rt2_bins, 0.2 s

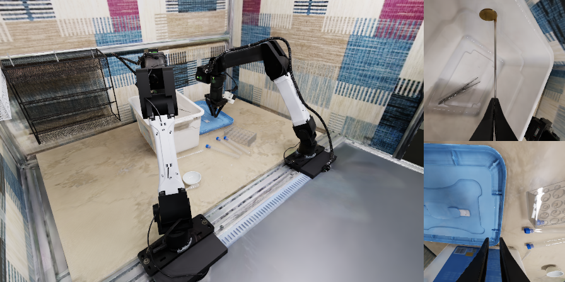R 415 -173 87, 6 3 -100, -99 9 -6, 19. L 504 39 174, 42 -31 -85, 33 -82 46, 2. Camera -327 460 564, 65 -54 -54, -64 -77 0

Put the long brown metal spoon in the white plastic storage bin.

0 128 128 128 127 128 128 207 121 128 87 140 141 115 255
